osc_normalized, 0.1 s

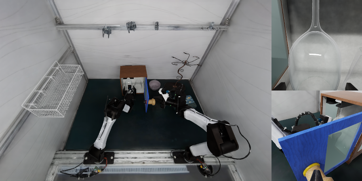R 359 -92 207, 48 84 -24, 87 -50 0, 0. L 584 116 80, 99 11 8, 11 -99 -2, 80. Camera -130 65 883, 64 -1 -77, -1 -100 1

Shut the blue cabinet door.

[0.000, 0.000, 0.000, 0.000, 0.000, 0.000, 1.00, -0.061, -0.001, -0.014, -0.005, 0.032, 0.002, -0.71]
